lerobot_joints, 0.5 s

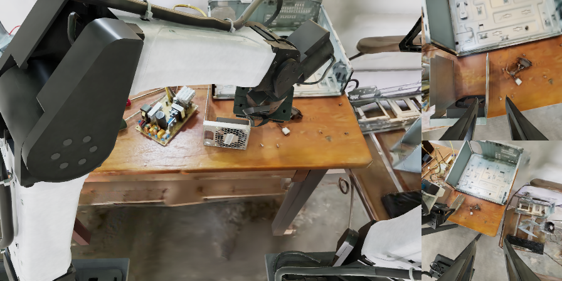R joints -35 85 91 -76 -28 -49, 299 -342 269, 52 20 -83, 34 -94 -2, 42. L joints -55 116 89 -41 -20 -40, 317 -120 91, 49 -9 -87, -18 -98 0, 41. Camera -82 0 548, 58 -4 -81, -4 -100 2
{"right_j1.pos": -35.1, "right_j2.pos": 84.8, "right_j3.pos": 91.3, "right_j4.pos": -76.3, "right_j5.pos": -27.6, "right_j6.pos": -49.2, "right_grip.pos": 45, "left_j1.pos": -54.6, "left_j2.pos": 116.3, "left_j3.pos": 89.0, "left_j4.pos": -40.9, "left_j5.pos": -19.7, "left_j6.pos": -40.2, "left_grip.pos": 45}

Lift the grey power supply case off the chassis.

{"right_j1.pos": -35.1, "right_j2.pos": 84.8, "right_j3.pos": 91.3, "right_j4.pos": -76.3, "right_j5.pos": -27.6, "right_j6.pos": -49.2, "right_grip.pos": 46, "left_j1.pos": -51.6, "left_j2.pos": 120.2, "left_j3.pos": 88.9, "left_j4.pos": -36.5, "left_j5.pos": -17.9, "left_j6.pos": -35.9, "left_grip.pos": 45}
